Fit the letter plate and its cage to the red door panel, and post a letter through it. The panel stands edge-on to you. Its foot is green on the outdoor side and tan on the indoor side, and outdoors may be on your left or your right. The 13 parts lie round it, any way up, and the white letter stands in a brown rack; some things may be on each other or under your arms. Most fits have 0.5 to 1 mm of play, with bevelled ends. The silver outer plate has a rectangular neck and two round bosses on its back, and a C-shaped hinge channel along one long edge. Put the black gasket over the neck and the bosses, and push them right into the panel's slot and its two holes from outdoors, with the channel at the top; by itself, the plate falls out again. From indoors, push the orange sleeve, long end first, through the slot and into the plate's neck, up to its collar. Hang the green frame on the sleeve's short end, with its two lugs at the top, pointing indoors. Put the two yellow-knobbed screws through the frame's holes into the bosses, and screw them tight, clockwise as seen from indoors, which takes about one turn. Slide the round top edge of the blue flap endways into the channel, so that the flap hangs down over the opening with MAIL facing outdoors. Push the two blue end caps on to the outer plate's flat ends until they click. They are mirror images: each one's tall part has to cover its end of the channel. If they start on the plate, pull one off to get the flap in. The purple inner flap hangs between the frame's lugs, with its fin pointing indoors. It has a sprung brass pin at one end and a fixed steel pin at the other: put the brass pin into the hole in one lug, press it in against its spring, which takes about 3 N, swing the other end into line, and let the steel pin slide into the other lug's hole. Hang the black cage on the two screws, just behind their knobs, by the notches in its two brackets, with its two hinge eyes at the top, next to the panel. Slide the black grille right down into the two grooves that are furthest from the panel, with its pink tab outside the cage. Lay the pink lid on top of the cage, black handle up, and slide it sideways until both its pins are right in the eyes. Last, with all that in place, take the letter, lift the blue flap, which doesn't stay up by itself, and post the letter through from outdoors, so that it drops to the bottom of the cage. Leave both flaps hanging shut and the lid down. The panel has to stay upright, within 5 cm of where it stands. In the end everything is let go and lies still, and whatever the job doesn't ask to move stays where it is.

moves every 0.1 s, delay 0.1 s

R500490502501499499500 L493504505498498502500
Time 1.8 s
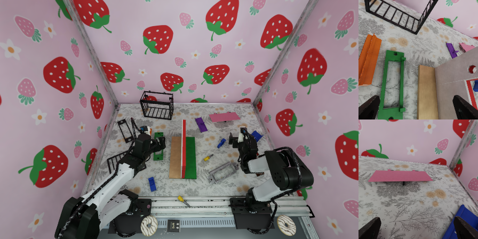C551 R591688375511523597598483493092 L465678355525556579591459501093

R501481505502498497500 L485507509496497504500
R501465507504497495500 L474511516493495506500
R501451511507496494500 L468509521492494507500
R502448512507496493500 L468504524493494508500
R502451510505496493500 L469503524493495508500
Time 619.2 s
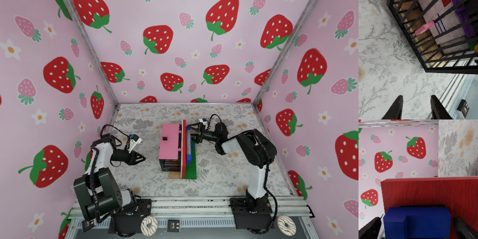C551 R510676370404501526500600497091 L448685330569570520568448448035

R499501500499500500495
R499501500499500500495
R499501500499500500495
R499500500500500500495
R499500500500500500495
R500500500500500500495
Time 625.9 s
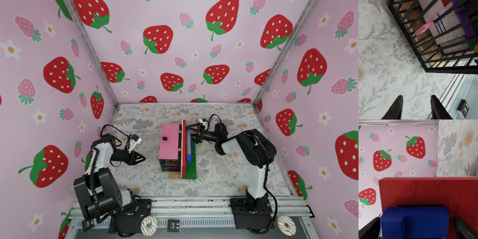C551 R510678369404502526502600498090 L449685330569570520568448448035

R524493494
R532488486503500500500
R536487479503499498500
R529486479503499498500
R523484479504498498500
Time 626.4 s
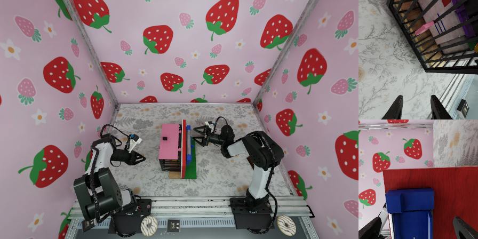C551 R521677366404504529504600498090 L449685330569570520568448448035

R518489479502497497500
R517493478500497496500
R515493481500498496500
R513495483500498497500
R510499486499498497500
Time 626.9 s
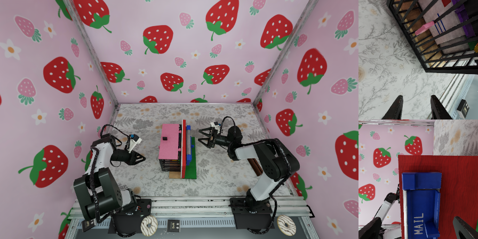C551 R526673360404507528507600501090 L449685330569570520568448448035

R510501488
R509499489
R509498488500499498500
R509496488
R509496488
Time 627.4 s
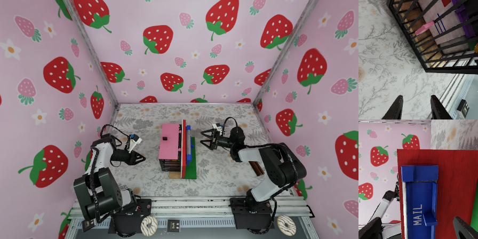C551 R528674357404510527510600500090 L449685330569570520568448448035

R508497491
R506499493
R504499495
R504498495
R504498495
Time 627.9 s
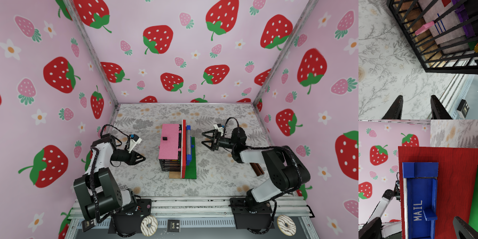C551 R529673356404511528511599500090 L449685330569570520568448448035

R504498495
R504497495
R504497495
R504497495
R504497495
R503497495
R502497496
R501498497
R501500498
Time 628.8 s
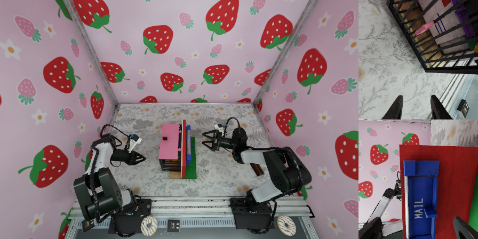C551 R530673355404510527511599500090 L449685330569570520568448448035

hold
hold
hold
hold
hold
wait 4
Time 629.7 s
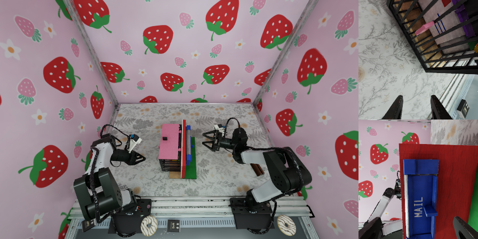C551 R530673354404510527511599500090 L449685330569570520568448448035

hold
hold
hold
hold
hold
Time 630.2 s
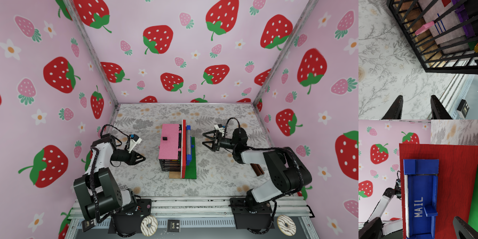C551 R530673354404510526511599500090 L449685330569570520568448448035

hold
hold
hold
hold
hold
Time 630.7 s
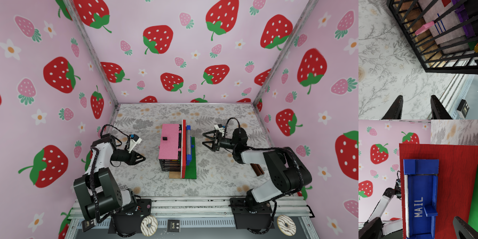C551 R530673354404510526511599500090 L449685330569570520568448448035

done
